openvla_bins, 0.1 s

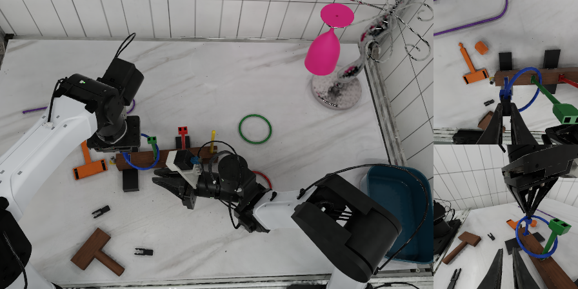R -129 71 758, -98 -14 15, 19 -83 52, 16. L -213 0 770, -9 29 95, 99 -4 10, 12. Camera 849, 6 -42 -90

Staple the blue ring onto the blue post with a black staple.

128 128 128 128 128 128 43 128 128 128 129 128 128 0
